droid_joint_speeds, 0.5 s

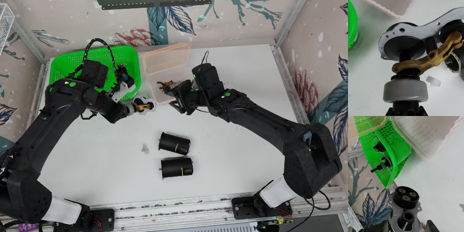R joints 30 93 66 -10 -24 89, 366 -18 179, 41 71 -57, -54 -31 -78, 39. L joints -19 91 81 -60 13 24, 326 150 174, 21 -32 -93, -72 -69 8, 26. Camera -43 -7 847, 45 -3 -89, -8 -100 -1

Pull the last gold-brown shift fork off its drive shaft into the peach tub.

[0.00, 0.00, -0.15, 0.36, 0.00, 0.18, 0.57, -0.34, 0.13, 0.12, -0.15, -0.30, -0.39, 1.00]
